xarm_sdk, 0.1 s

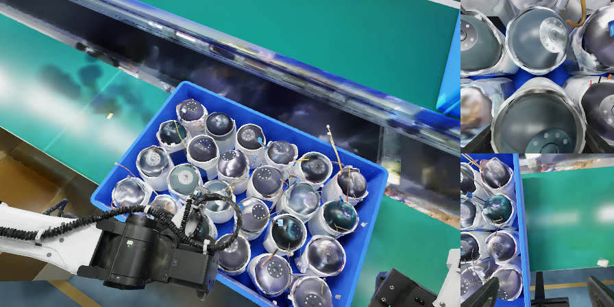R 226 -328 270, 46 -4 -89, -8 -100 0, 91. L 152 55 157, 43 -1 -90, -2 -100 0, 82. Camera 117 -60 735, 37 20 -90, 48 -88 0
right.set_servo_cartesian([226.2, -327.9, 269.6, 179.9, -27.3, -4.4])
right.set_gripper_position(825)
left.set_servo_cartesian([152.1, 54.6, 157.3, -179.9, -25.2, -1.0])
left.set_gripper_position(741)

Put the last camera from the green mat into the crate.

right.set_servo_cartesian([226.1, -327.9, 269.5, 179.9, -27.3, -4.4])
right.set_gripper_position(824)
left.set_servo_cartesian([151.1, 55.9, 147.2, -179.9, -24.2, -1.1])
left.set_gripper_position(599)
